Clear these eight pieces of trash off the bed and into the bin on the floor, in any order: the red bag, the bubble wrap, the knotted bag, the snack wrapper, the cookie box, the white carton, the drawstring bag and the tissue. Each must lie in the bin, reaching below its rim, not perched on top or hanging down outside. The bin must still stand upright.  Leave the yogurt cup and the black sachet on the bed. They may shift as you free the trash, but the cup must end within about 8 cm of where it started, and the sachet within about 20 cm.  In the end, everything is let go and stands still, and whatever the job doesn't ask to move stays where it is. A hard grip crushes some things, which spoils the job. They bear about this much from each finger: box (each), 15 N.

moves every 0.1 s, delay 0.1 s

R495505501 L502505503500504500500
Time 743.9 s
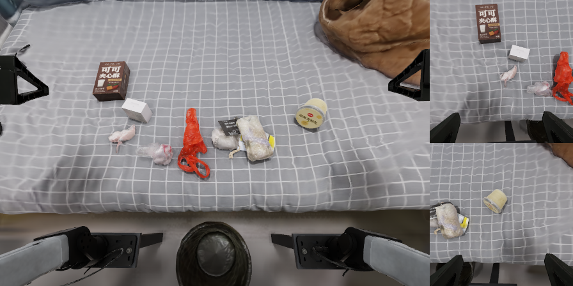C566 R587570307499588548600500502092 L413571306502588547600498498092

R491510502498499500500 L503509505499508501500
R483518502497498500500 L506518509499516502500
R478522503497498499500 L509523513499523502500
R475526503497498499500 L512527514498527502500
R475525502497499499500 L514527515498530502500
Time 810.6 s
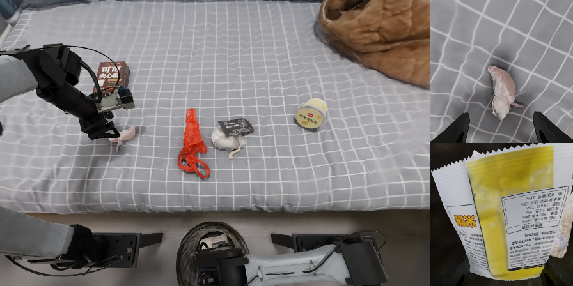C566 R505758215496597477479521595076 L422629319517598507547499412072

R508514499
R509513499
R509514499
R508516499
R509515499
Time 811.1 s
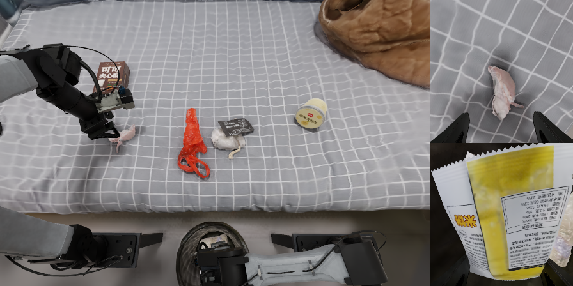C566 R504761215495597477478521595076 L422629319517598507547499412072

R510512499
R509509499
R508507499
R507506498
R507506498
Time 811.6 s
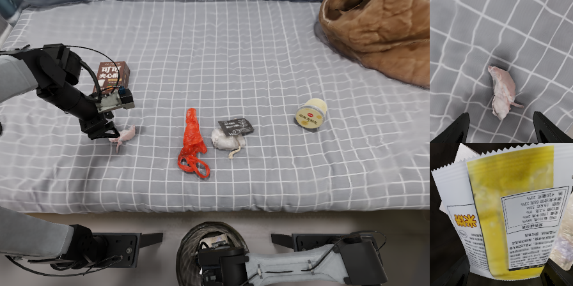C566 R505762215496597477479522595076 L422629319517598507547499412072

R507506498
R507506498
R505504499
R502501499
hold
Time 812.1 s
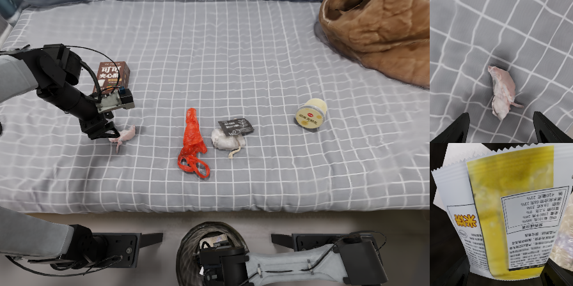C566 R507764215497597476479523595076 L422629319517598507547499412072

R498499499
R498499500
R498499500
R498499500
R498499500
R498499500
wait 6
R499499500500500500517 L501507500
R498498500500500500517 L501513499
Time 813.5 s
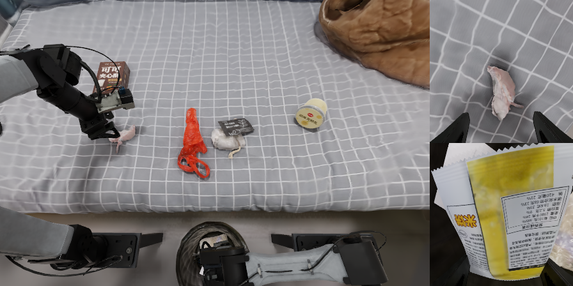C566 R507764215497597476479523595087 L422630319517598508547499412072

R499496500501500500510 L502524497
R499495500 L503531496
R498487500 L502529496499499499500
R494479500 L502523495
R489466499 L502514497
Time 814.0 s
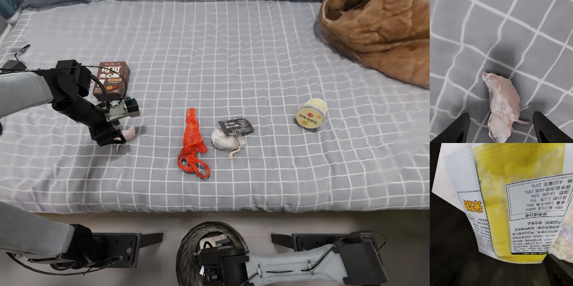C566 R511762215500597476480523595092 L422641318517598508547499412072

R484457498500500503500 L502510499
R483453499500500503500 L501509500
R484453499500500503500 L501510500
R486453500 L501508499499500500495
R489454501 L501505499499500500495
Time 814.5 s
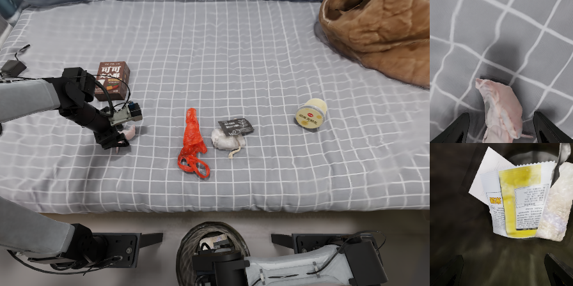C566 R507745215499597476479523595092 L423645318517598508548499412069

R490454501 L501502500499500500490
R490454502 L501501500500500500490
R490453502 L501501500500500500490
R490453502 L501500500500500500490
R491453502 L501500500500500500490
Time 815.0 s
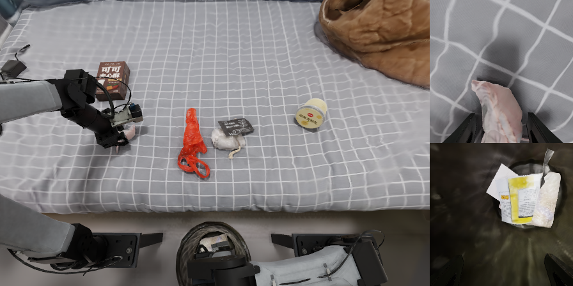C566 R506725214498597476479523595092 L423645318517598508548499412049

R491454503 L501500500500500500490
R491453503 L501500501500500500490
R492453504 L501500500500500500490
R493453505 L500493501500500500490
R494454506 L500485500500500500490
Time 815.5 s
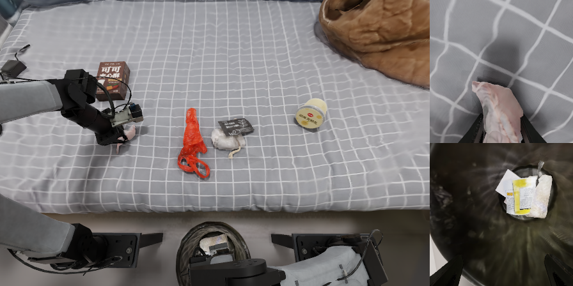C566 R505709214499597476479523595092 L423645318517598508548498412032

R495454507 L500472501501500500490
R495454509 L500458506503500501490
R496454510 L502447509507501501490
R496454510501500503500 L503442508509503501490
R498455511502500503500 L507447498509506501495
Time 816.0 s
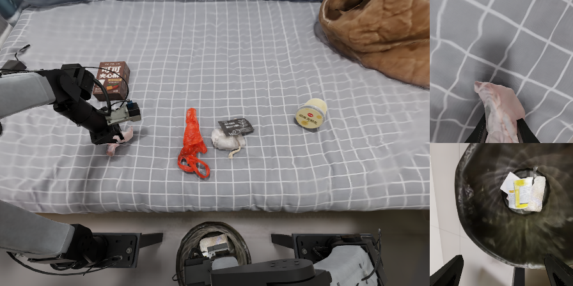C566 R504689216499597476480523595092 L424634313518598501547493412027

R499455512502500503500 L510452491508508501495
R501456514503500502500 L514459484508510501495
R501456515503500502500 L515464480508511500505
R501457516503500503500 L516474474506511500500
R501457516503500503500 L517484466503512500500
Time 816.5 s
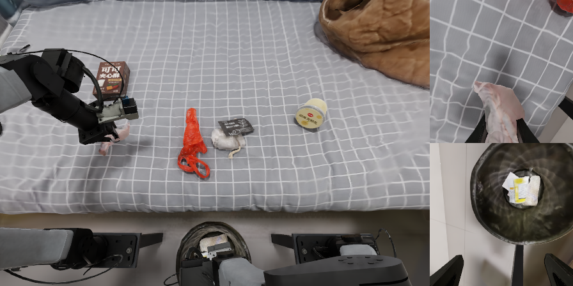C566 R505672218498597477480522595092 L430622306518598505538497407027

R503458516503500503500 L518491463502512500500
R503458516504500503500 L518493463503512500500
R502458516504500503500 L518493463503511500500
R501458516504500503500 L518494463503511500500
R498457517503500504500 L517494463502510500500
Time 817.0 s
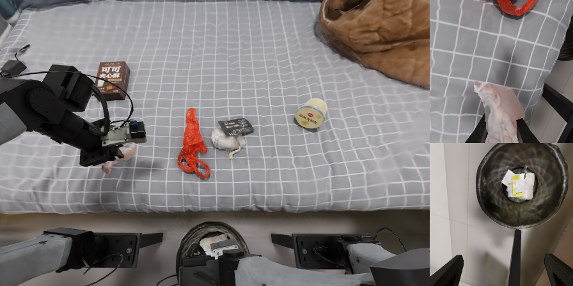C566 R509656222500598479481521596092 L439621290519598502522498402027

R495454518503499505500 L517495463502509500500
R496454520503499506500 L516495464502508500500
R498456522504499506500 L516496464502508500500
R502459525504499505500 L515497464501507500500
R504460527504499505500 L515497464501506500500
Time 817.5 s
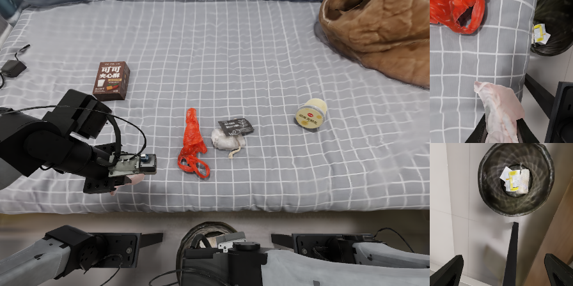C566 R513639227499598481482519596092 L448620275520598500505499400027

R508463529504499505500 L512497471501504501500
R510466531504498506500 L508497477501502501500
R513470533504498505500 L502498488
R516473535504497505500 L497499495
R518477536504497504500 L495499499502498501500
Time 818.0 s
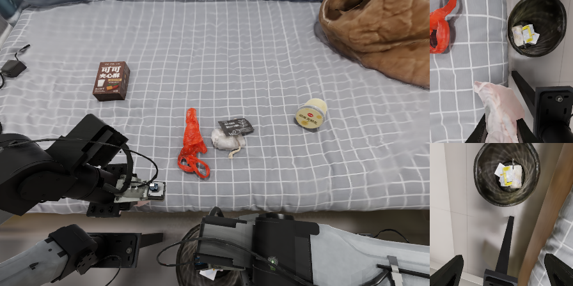C566 R521627239498598482484517597092 L452620266520598497500497400027

R520480536504496504500 L495499500
R521485537504496504500 L496498500
R523487537505495504500 L496498501
R526491537505495503500 L496499500
R527494533504494502500 L497499500
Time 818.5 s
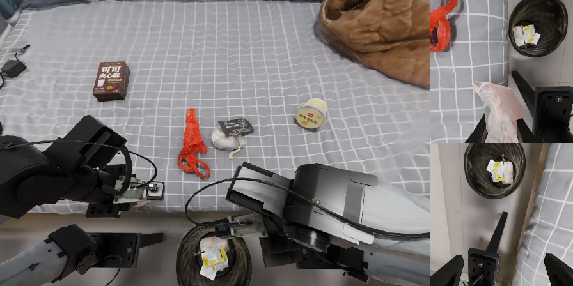C566 R530621253493599485486514598092 L452620265520598499500499400027

R521497524503494500500 L498500500
R520499519502494499500
R519499517502495499500
R518498517502496500500
R516498514502496500500
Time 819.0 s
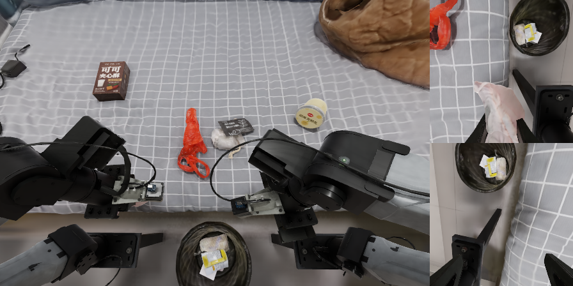C566 R536621260493599486484513598092 L451620265519598499500499400027

R513498511502496500500
R512498509502497499500
R511498509502498499500
R511498509
R511498509
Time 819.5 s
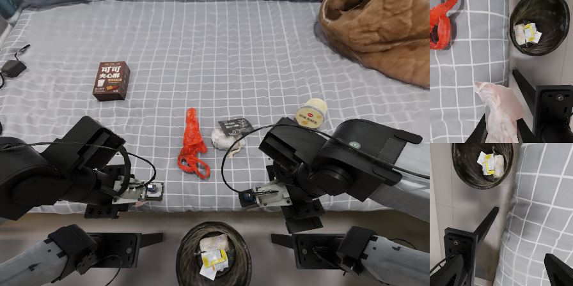C566 R539621264493599487482512598092 L451620265519598499500499400027

R511498509
R509498507
R507498505
R505498503
R505498503
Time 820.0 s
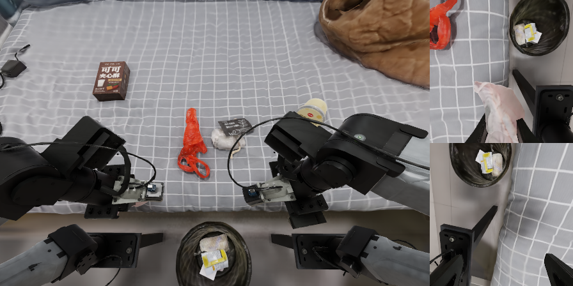C566 R540621265493599487481512598092 L451620265519598499500499400027

R505497503
R505498503
R503498503
R502498502
R501498502
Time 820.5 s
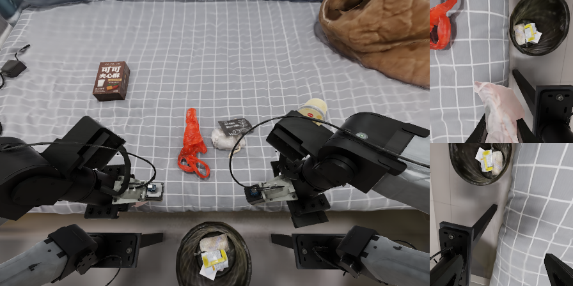C566 R542620266494599487481511598092 L451620265519598499500499400027

R500498501
hold
R499499501
R499499501
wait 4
R495500506 L505501494498501500500
R490500512 L510501489496503500500
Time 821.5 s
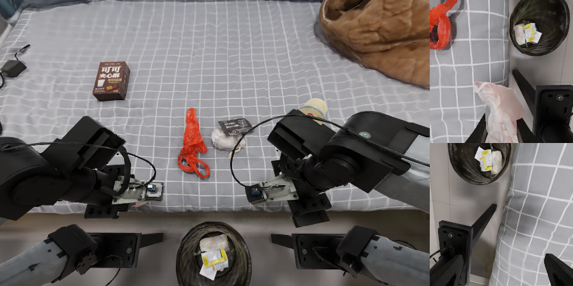C566 R541619267493599488481510598092 L452620265519598499499499400027

R483502522501500500500 L518503479493505499500
R479505528 L524504472490506499500
R477505533501500499500 L527505467488506499500
R476505534 L529505466487505499500
R476505535501500499500 L530505467487504498500
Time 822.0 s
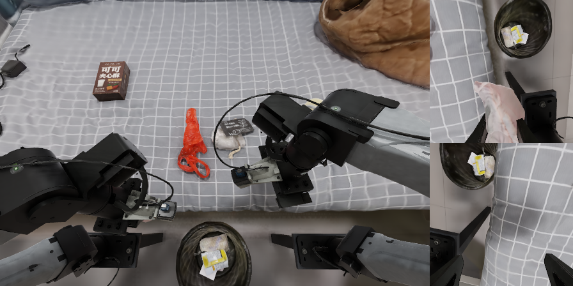C566 R533619278493599490481509598092 L460621255518597487487490401027

R476506535502500500500 L530505467487504498500
R476507535 L529507466486504498500
R476507534501500499500 L529508465486505499500
R475508534 L527511464486505499500
R476508534501500499500 L526514464486505500500
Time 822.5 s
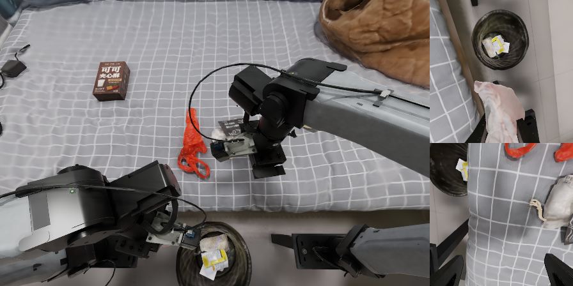C566 R520619294491599494482504598092 L473625241519594471476476406027

R477509534 L524517465485506500500
R477510533501501499500 L522520465485506501500
R478515532 L519523466489504501500
R479519531500500498500 L517524467492502501500
R480525529 L515527470495499503500
